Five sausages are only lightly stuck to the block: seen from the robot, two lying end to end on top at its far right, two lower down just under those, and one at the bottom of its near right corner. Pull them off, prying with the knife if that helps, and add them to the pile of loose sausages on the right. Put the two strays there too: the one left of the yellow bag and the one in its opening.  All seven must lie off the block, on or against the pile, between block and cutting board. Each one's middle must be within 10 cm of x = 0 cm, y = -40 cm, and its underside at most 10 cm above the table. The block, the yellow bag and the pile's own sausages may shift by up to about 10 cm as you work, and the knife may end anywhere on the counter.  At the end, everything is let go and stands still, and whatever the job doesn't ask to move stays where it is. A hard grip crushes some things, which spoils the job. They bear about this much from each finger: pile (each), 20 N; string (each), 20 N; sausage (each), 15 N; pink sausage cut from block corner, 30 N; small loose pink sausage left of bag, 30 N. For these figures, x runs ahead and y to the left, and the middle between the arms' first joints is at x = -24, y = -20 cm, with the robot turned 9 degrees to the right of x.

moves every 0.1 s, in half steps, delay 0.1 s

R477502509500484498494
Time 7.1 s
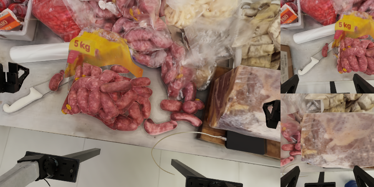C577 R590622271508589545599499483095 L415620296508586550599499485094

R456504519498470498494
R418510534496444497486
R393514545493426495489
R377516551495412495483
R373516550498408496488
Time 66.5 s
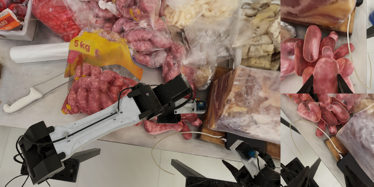C577 R569656240463582543575499566060 L534669274552585496494499400039

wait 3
L508508497500500502500
L518518496500500504500
L520528498501500506500
L520544496499498510500
L509554493499498512500
L502552496499498510500
L498538500501496506514
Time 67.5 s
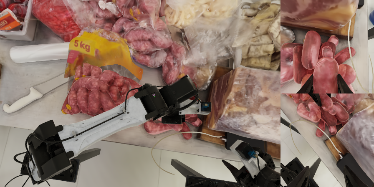C577 R569656240463582544575499566060 L538672274551586496492499400039

L498532502501496506500
L496532502501496506505
L494534501499496506500
L488510501499496506500
L482488502499496506500
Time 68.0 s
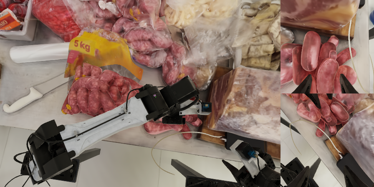C577 R569656240463582544575499566060 L538672274551586496492500400049

L458456503497484510500
L438422505497472510500
L408382507497452510508
L385352514499434510508
L359356519498420514508
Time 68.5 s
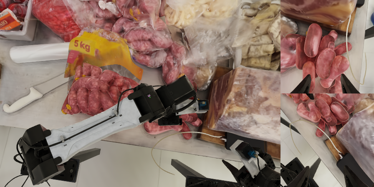C577 R569656240463582544575499566060 L531663274547588500504498400054

L343378521494414519500
L325418519489406524500
L315446518487402528500
L334472512489414526500
L358492507491430523500
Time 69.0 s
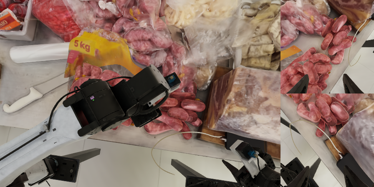C577 R569656240463582544575499566060 L505638278538590520552497415060

L403510502492454521500
L440516501494472517500
L464514500497484512500
L472512501497490510500
L476512501499492510500
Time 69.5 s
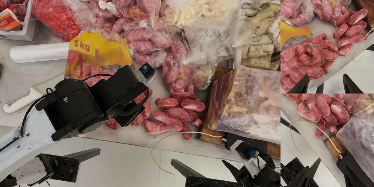C577 R569656240463582544575499566060 L493637278528593524570497428060

L476512501499492508500
L480510500499494508500
L486506502500496504500
L492498501
L498496500
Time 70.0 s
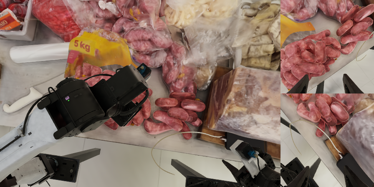C577 R569656240463582544575499566060 L491639279523594524572500431060

L500494500
L502496500
L502496500
hold
hold
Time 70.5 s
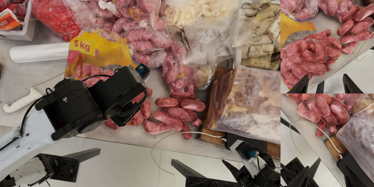C577 R569656240463582544575499566060 L490638279523594525572500431060

hold
hold
hold
hold
hold
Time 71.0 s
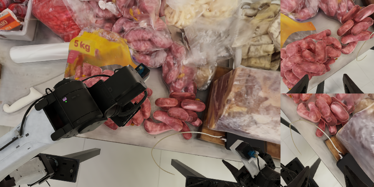C577 R569656240463582544575499566060 L490638279523594525572500431060

hold
hold
hold
hold
hold
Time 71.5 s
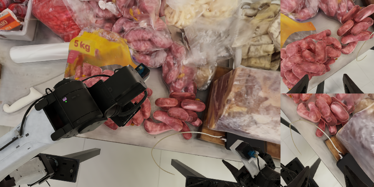C577 R569656240463582544575499566060 L490638279523594525572500431060

done
